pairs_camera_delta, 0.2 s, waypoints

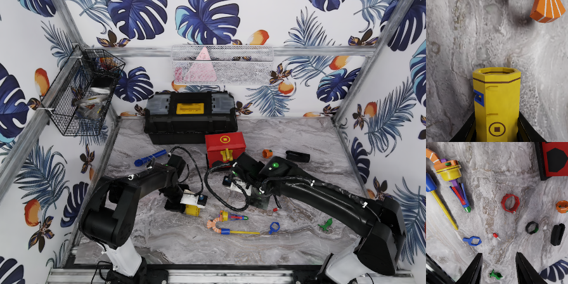R 146 175 792, 4 35 94, 29 -90 32, 39. L -108 252 915, 28 65 71, -22 76 -61, 41. Camera 900, 0 -63 -78

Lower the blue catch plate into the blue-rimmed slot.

R: position x=+7 y=+28 z=+3 rotation rx=-3.0 ry=-5.5 rz=-18.8 grip=-16 | L: position x=+35 y=-52 z=-23 rotation rx=+8.1 ry=+10.6 rz=-4.9 grip=-41
